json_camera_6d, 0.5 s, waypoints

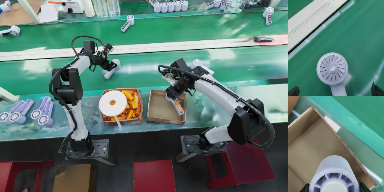R 154 -21 859, -20 24 95, 75 -59 30, 59. L -217 -223 1036, 50 -13 86, 72 61 -32, 91. Camera 899, -2 -46 -89
{"right": {"position": [0.154, -0.021, 0.859], "rotation": [-0.634, -0.771, 0.059, 0.748, -0.592, 0.301], "gripper": 0.059}, "left": {"position": [-0.217, -0.223, 1.036], "rotation": [0.484, -0.781, -0.396, 0.722, 0.611, -0.324], "gripper": 0.091}}

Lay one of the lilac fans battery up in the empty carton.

{"right": {"position": [0.154, -0.021, 0.859], "rotation": [-0.634, -0.771, 0.060, 0.748, -0.592, 0.301], "gripper": 0.018}, "left": {"position": [-0.222, -0.222, 1.053], "rotation": [0.468, -0.802, -0.371, 0.732, 0.587, -0.345], "gripper": 0.092}}
